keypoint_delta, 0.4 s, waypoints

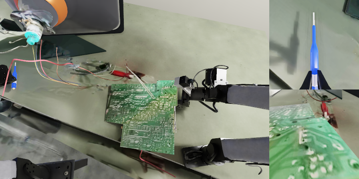R 181 507 230, -85 46 24, 25 -5 97, 83. L -506 495 269, -11 91 41, 92 -6 39, 11. Camera 549, 5 90 43, 100 -5 0

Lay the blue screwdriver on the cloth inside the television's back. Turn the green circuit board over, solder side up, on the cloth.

R515498489494480480481478492 L475529514452494498476491500
